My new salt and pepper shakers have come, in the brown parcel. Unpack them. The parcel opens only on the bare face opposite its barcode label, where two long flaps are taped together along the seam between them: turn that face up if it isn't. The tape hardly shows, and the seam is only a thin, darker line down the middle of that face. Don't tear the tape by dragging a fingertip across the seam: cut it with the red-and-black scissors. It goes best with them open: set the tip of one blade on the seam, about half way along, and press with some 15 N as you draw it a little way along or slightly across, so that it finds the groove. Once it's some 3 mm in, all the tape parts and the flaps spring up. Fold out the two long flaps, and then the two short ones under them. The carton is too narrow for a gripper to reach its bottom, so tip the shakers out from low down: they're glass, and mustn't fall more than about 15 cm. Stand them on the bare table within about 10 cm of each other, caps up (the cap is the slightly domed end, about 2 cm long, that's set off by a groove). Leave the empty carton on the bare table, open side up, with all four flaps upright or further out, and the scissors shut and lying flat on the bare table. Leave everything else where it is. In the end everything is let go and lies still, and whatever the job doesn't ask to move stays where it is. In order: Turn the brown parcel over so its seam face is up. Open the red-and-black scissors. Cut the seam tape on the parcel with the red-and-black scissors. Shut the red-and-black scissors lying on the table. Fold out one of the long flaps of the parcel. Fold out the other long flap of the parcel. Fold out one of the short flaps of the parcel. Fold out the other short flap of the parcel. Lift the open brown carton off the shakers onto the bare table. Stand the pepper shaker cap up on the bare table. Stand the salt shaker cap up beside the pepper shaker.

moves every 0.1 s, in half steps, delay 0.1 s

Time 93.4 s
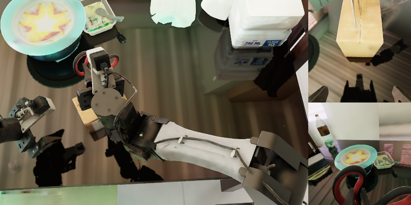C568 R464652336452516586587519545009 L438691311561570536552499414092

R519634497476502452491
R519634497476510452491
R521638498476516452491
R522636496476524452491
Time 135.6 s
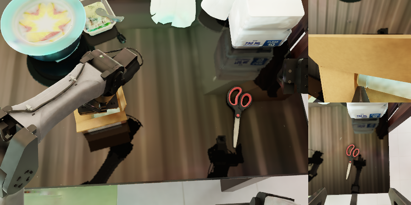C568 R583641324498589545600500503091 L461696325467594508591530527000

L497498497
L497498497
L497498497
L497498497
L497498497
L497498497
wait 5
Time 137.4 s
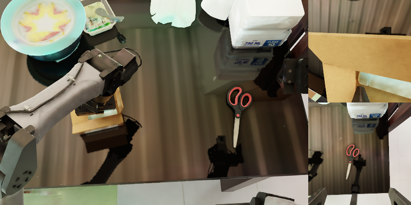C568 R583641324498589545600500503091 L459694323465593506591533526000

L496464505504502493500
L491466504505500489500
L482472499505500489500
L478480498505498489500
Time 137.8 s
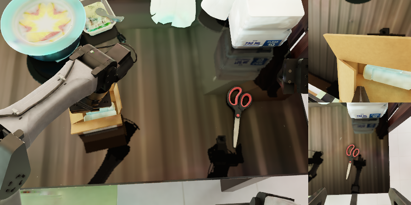C568 R583641324498589545600500503091 L455688324466594508592531526000

L490496497503500490500
L498504499503502490500
L504510501503502490500
L505510504503502488500
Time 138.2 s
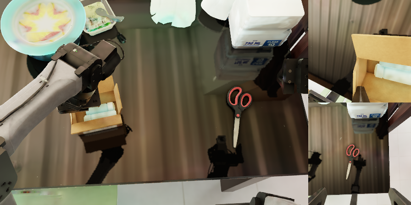C568 R583641324498589545600500503091 L450686321466594507591531526000

L507506510506502487500
L509506511508500486500
L509506511508500486500
L513508514508500486500
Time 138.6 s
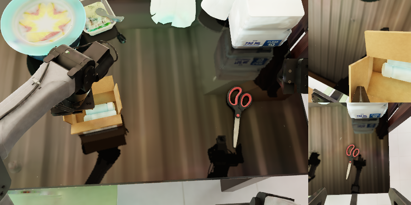C568 R583641324498589545600500503091 L447685319466594506591532526000

L520510518508500486500
L526512520508502486500
L529512521508502486500
L529512521508500486500
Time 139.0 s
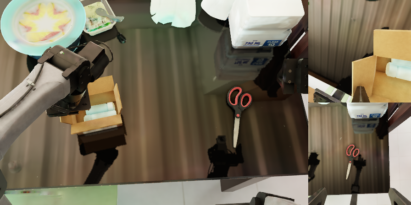C568 R583641324498589545600500503091 L445685319466594505591532526000

L531512521510500486500
L531512521511500484500
L529512521510500486500
L528508518508500486500
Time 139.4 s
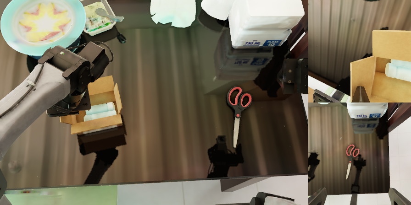C568 R583641324498589545600500503091 L446686320467594506592530526000

L525504515507500490500
L516502511504500493500
L509502507
L503500503
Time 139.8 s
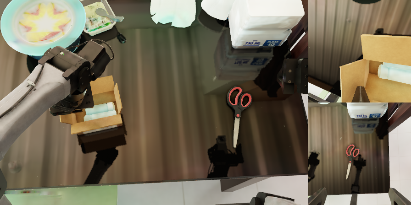C568 R583641324498589545600500503091 L448686321472595509593525527000

hold
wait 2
L502486492495498503500
L504472485490498506500
L522450502498508501540
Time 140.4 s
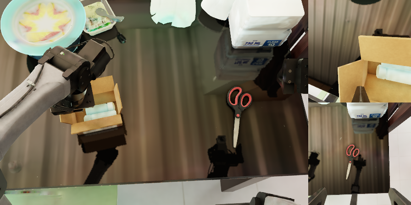C568 R583641324498589545600500503091 L449685322473596510593524527000

L537440515502518499540
L524446511508528494540
L503452503510536493540
L475458485515540492540
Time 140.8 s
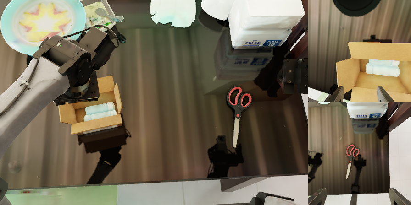C568 R583641324498589545600500503091 L454675325479596519597518519067

L464448480525544486525
L459452482528544481509
L465460490531546480500
L478474498530548481500
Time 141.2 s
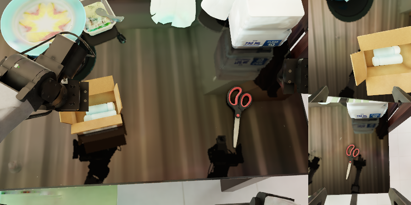C568 R583641324498589545600500503091 L446667318492594533600508502092

L485482500530550481500
L493484504533550480500
L496482505533550478500
L502480509536552477500
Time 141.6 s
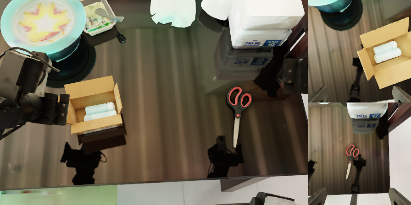C568 R583641324498589545600500503091 L440665314507589544599500484092

L506482510538552477500
L507484510539554478500
L510484509541554478500
L511484511545554479500
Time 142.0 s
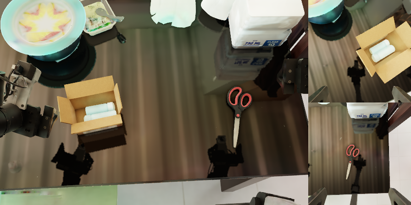C568 R583641324498589545600500503091 L436666312525581553594493465092

L511486511548554478500
L511490513550554479500
L511490513551554481500
L513496514550552483500
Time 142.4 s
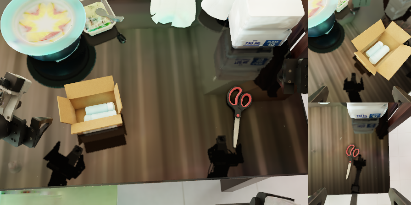C568 R583641324498589545600500503091 L433669311543569559585491448092

L511502513550550483500
L509510513549548482500
L508518515546546484500
L512528516542546483500
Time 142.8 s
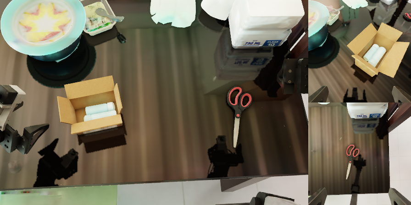C568 R583641324498589545600500503091 L432673312558555560575495434092

L515536515540544482500
L519542514541544480500
L521540514543540481500
L517522513538532484500
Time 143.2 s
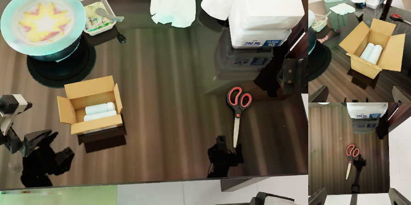C568 R583641324498589545600500503091 L433684313572544553561495421092

L518516511535528487500
L518512511533524486500
L519520507527522487500
L520520503521520485500
